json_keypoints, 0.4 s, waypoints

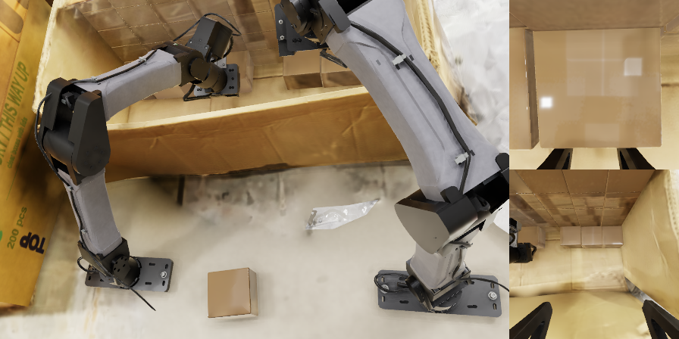R 317 -148 361, 58 0 -82, 1 -100 1, 91. L 445 129 49, 40 1 -92, 1 -100 -1, 43. Camera -115 -204 853, 38 27 -88, 10 -96 -25
{"right": {"points": [247.7, -148.5, 458.7, 316.6, -92.7, 360.5, 317.8, -204.1, 361.2]}, "left": {"points": [397.7, 128.1, 158.8, 445.4, 97.6, 48.3, 445.0, 161.1, 48.9]}}

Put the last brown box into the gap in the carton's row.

{"right": {"points": [247.5, -148.6, 458.6, 316.5, -92.7, 360.5, 317.6, -204.4, 361.2]}, "left": {"points": [327.3, 129.4, 295.4, 371.0, 78.2, 183.3, 370.2, 182.0, 183.6]}}
